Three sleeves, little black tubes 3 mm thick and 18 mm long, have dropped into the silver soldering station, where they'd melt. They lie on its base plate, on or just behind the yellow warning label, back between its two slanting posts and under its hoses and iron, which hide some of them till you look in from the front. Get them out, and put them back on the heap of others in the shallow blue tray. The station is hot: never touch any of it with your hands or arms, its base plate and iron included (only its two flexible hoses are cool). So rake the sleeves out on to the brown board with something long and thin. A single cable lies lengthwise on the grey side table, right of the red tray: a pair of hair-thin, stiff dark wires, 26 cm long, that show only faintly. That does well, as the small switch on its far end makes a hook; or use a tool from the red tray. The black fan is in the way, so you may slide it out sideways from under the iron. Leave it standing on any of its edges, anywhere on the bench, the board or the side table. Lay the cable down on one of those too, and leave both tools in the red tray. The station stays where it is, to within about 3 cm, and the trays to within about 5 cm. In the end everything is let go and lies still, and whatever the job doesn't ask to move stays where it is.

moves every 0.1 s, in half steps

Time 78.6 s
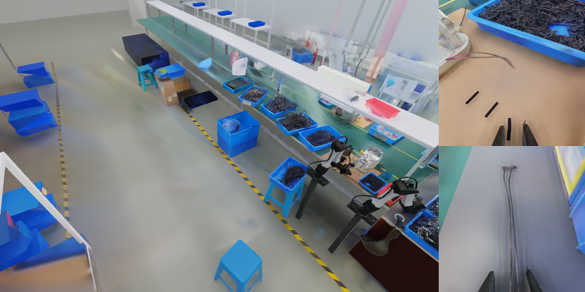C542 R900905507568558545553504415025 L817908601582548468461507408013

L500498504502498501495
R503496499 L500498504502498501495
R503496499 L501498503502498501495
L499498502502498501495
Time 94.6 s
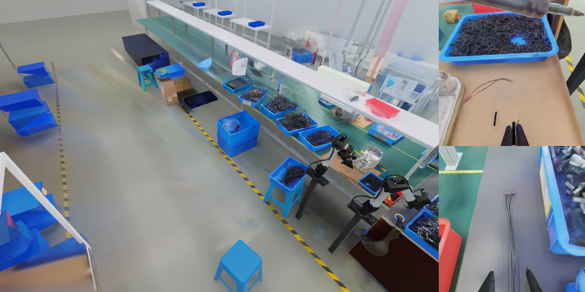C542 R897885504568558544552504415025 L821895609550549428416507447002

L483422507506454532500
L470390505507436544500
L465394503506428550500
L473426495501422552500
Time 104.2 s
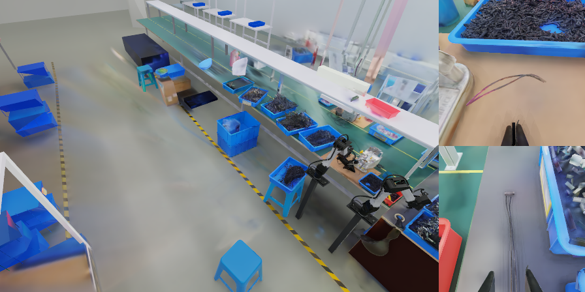C542 R897885504568558544552504415025 L830907607561548437426508434002

L496510503
L496510503
L495496502500498504509
L493480501501500503500
L488464505
L487448516505502498500
L489428535509500491500
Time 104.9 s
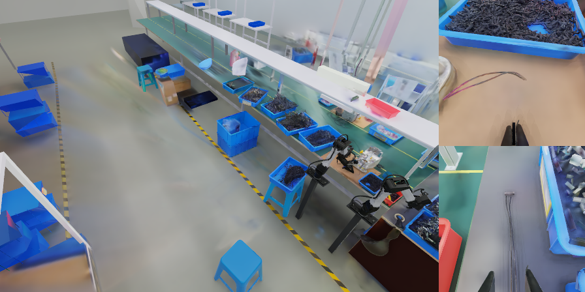C542 R897885504568558544552504415025 L826908605556550434425498434002

L496410556513498484500
L514412556514498476500
L526426542516500472500
L524444523513502475500
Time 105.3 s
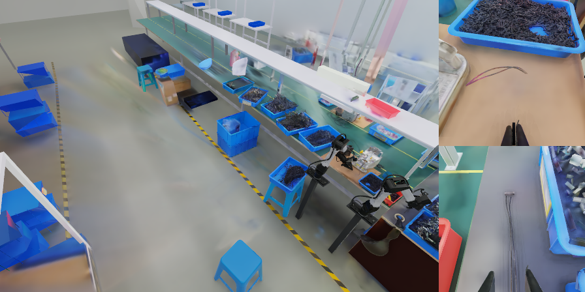C542 R897885504568558544552504415025 L823902610557552436426497433002

L520450519510502480500
L518452518510502480500
L520450519510502480500
L519456516506500483500
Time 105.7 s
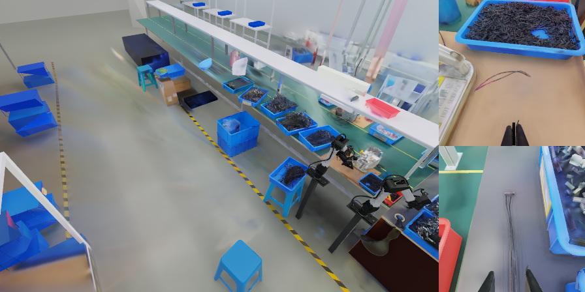C542 R897885504568558544552504415025 L825899611559551437426503433002

L512470511504500488500
L504488502
L501494498
L501496498
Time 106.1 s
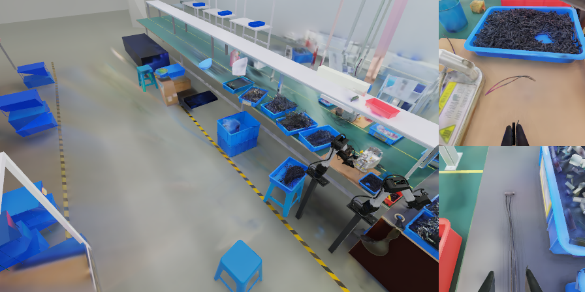C542 R897885504568558544552504415025 L825897612560550438426506433002

hold
hold
hold
hold
L487462503502480514500
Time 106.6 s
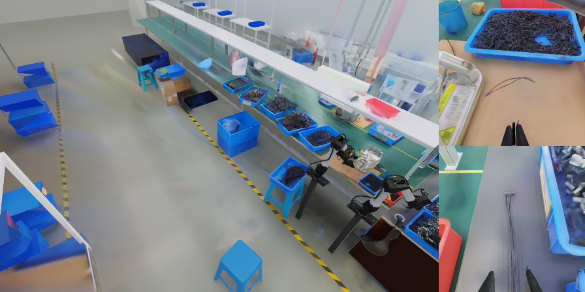C542 R897885504568558544552504415025 L826895612561550438426506433002

L473422504504460527500
L457394501506444537500
L447402498503434547500
L457428487499426551500
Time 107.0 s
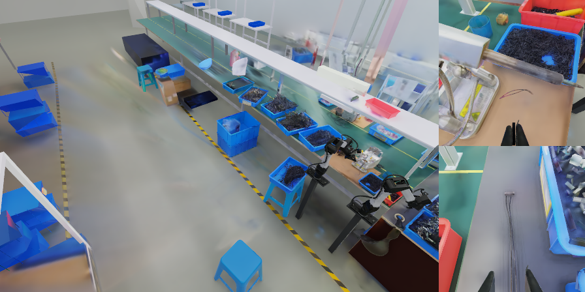C542 R897885504568558544552504415025 L820872612569558457443506418002

L476440481499420551500
L512458463499422538500
L544466457500426522500
L566492444499428515500
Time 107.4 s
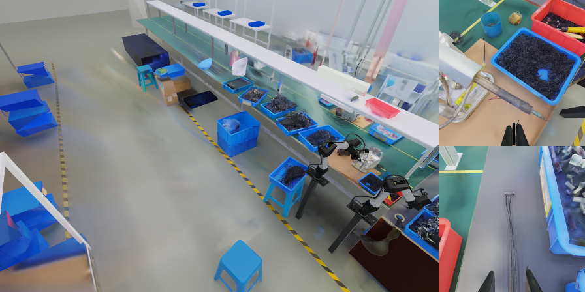C542 R897885504568558544552504415025 L822861600570567475466501406002

L578510439500430513500
L591522423502430510500
L602532415502430510500
L603556411501436507500
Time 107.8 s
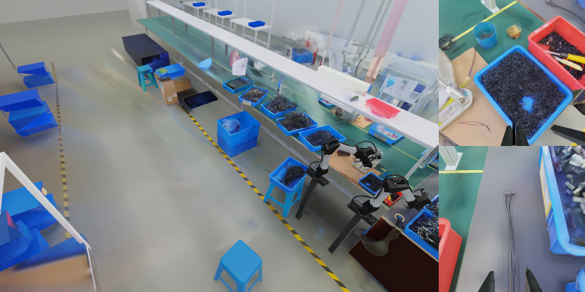C542 R897885504568558544552504415025 L837862579571569488485498401002

L603572416501440503500
L585606451503452504500
L570630482503462504500
L553644515504468504500
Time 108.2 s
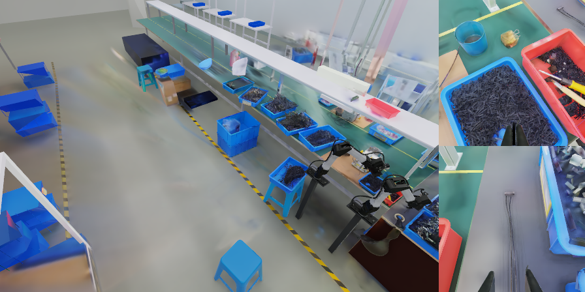C542 R897885504568558544552504415025 L852876567573568498501495400002

L541656530507470508500
L513652531509478513500
L492644529510482516500
L483602529509486513500
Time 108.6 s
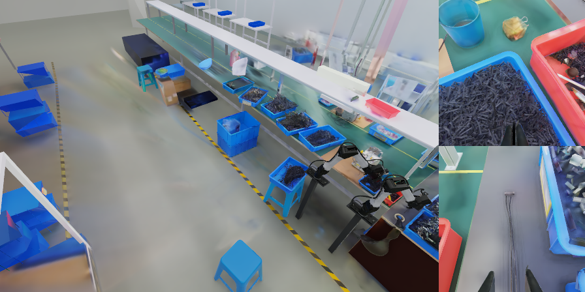C542 R897885504568558544552504415025 L857892567572569501507495400002

L484570528508486511500
L483552525509488509500
L483550525509488509500
L483550525509488509500
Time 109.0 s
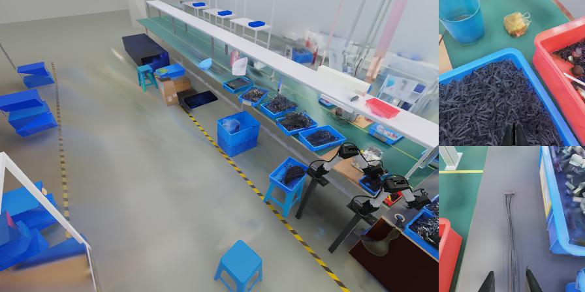C542 R897885504568558544552504415025 L857894568572569502508495400002

L483550525509488509500
L485544521509490509500
L490526515506494505500
L496508507
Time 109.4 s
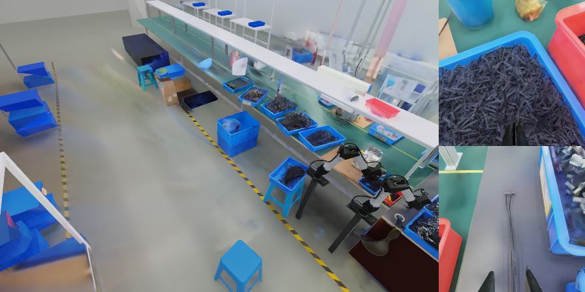C542 R897885504568558544552504415025 L855899570569572507512499401002

hold
hold
hold
hold
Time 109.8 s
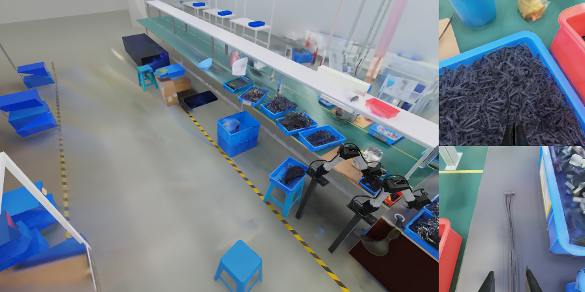C542 R897885504568558544552504415025 L855899571569572508512499401002

L499500497500500500520
L501500498500500500520
L501500498500500500510
hold
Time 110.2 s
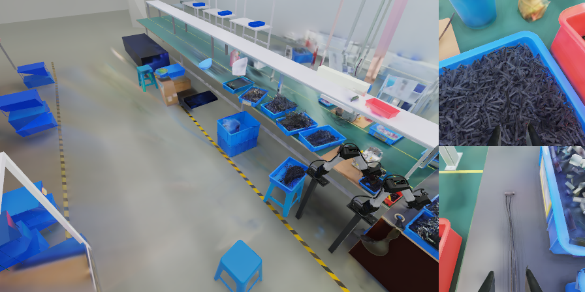C542 R897885504568558544552504415025 L855899571569572508513499401021

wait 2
L496470498
L492438498
L489406490
L500362478497500485500
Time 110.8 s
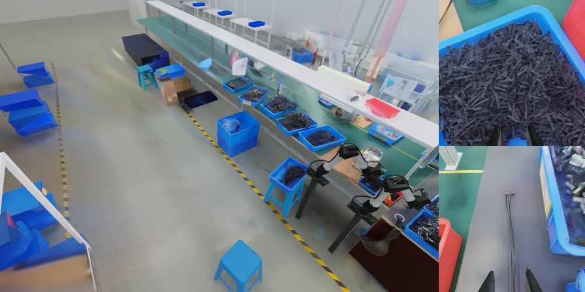C542 R897885504568558544552504415025 L850899572562578511513503401021

L517366475493500478500
L519396476493502478500
L514436485496502487500
L508452488496502489500
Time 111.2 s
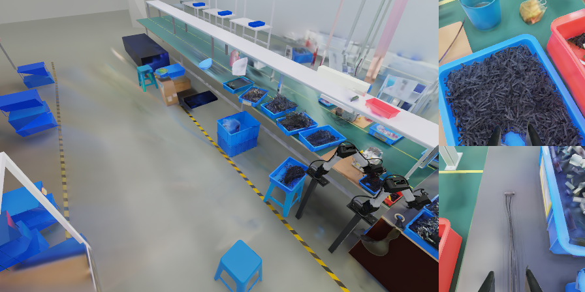C542 R897885504568558544552504415025 L851890571566575510513501401021

L511452488496502489500
L511452488496502489500
L511454488496502489500
L509462491497502492500
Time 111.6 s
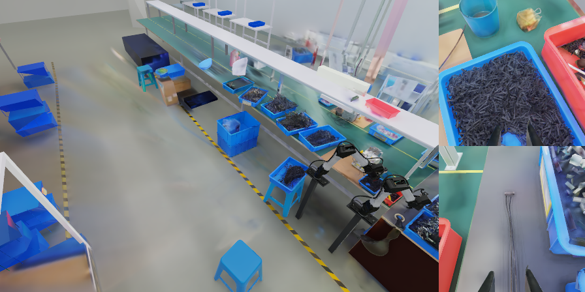C542 R897885504568558544552504415025 L851887570568573509513500401021

L504480496
L501496498
hold
hold
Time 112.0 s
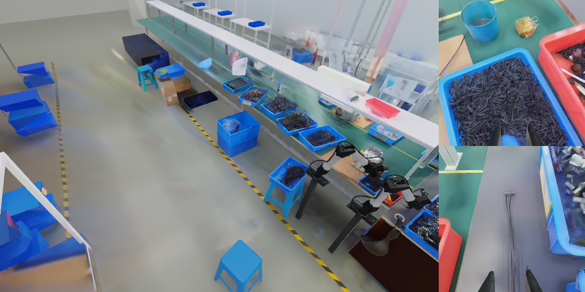C542 R897885504568558544552504415025 L852884569569572508513499401021

hold
hold
hold
hold
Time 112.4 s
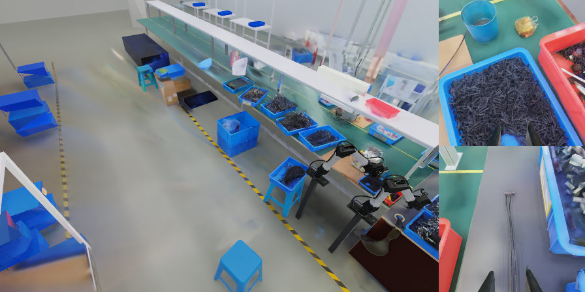C542 R897885504568558544552504415025 L852884569569572508513499401021

hold
hold
hold
hold
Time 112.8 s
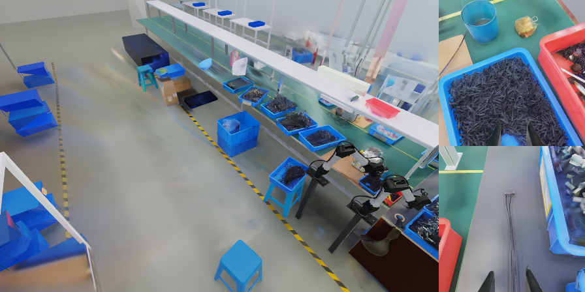C542 R897885504568558544552504415025 L852884569569572508513499401021

hold
hold
hold
hold
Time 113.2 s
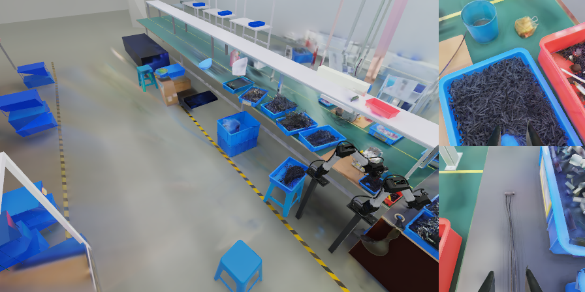C542 R897885504568558544552504415025 L852884569569572508513499401021

done
